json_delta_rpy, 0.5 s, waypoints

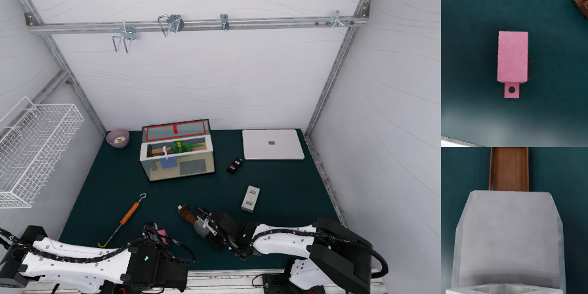R 172 -30 41, 39 50 -77, 79 -61 0, 58. L 78 134 109, 51 11 -85, 23 -97 1, 38. Camera -129 -75 856, 67 0 -74, -2 -100 -2

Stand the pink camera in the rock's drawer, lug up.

{"right": {"position": {"x": 0.0, "y": 0.1, "z": 0.0}, "rotation": {"roll": 0.1, "pitch": 0.0, "yaw": -0.1}, "grip": 0.18}, "left": {"position": {"x": 38.7, "y": 11.1, "z": -70.8}, "rotation": {"roll": 3.5, "pitch": -11.5, "yaw": -1.0}}}
